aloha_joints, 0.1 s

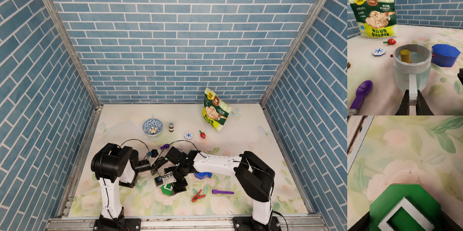R joints 57 113 73 -35 -25 -53, 166 77 38, -22 44 -87, 92 39 -3, 79. L joints -12 117 22 76 56 15, 295 95 51, 33 -92 -18, -94 -34 2, 10. Camera -112 71 916, 63 -2 -77, -2 -100 1
[-0.213, 2.042, 0.377, 1.329, 0.983, 0.264, 0.11, 0.988, 1.964, 1.277, -0.614, -0.429, -0.925, 0.87]

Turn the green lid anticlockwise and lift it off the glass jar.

[-0.213, 2.041, 0.380, 1.330, 0.965, 0.261, 0.04, 0.996, 2.002, 1.226, -0.502, -0.413, -0.902, 0.79]
